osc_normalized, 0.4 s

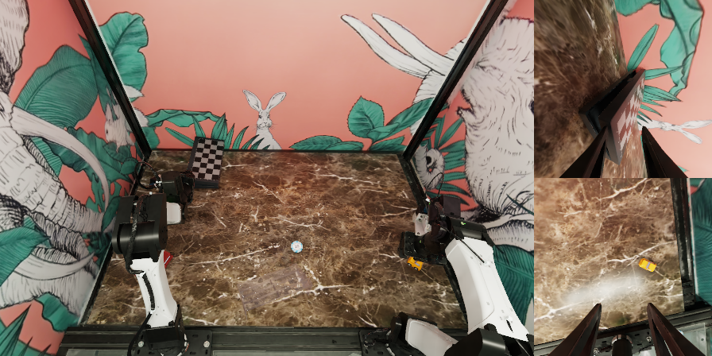R 209 -360 141, 26 -7 -96, -25 -97 1, 60. L 535 351 75, 92 2 -39, 38 -20 90, 43. Camera -124 67 878, 64 -1 -77, 0 -100 2

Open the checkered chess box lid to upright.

[0.000, 0.000, 0.000, 0.000, 0.000, 0.000, -0.29, 0.036, -0.046, 0.097, 0.314, 0.013, -0.133, 0.19]
